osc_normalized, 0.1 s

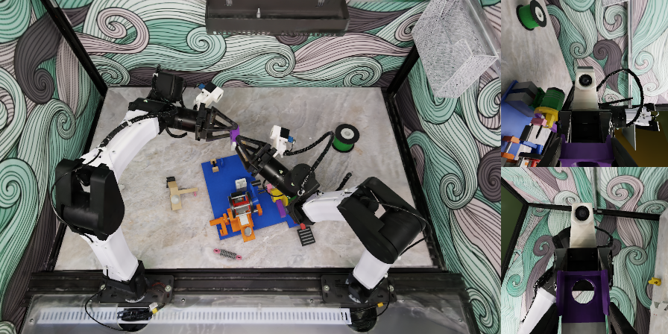R 325 24 256, 58 77 27, 22 17 -96, 43. L 359 44 268, -10 -97 -20, -23 -18 96, 43. Camera -90 0 890, 48 -1 -88, 0 -100 1

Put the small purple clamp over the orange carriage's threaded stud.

[0.000, 0.000, 0.000, 0.000, 0.000, 0.000, 1.00, 0.000, 0.000, 0.000, 0.000, 0.000, -0.005, 1.00]
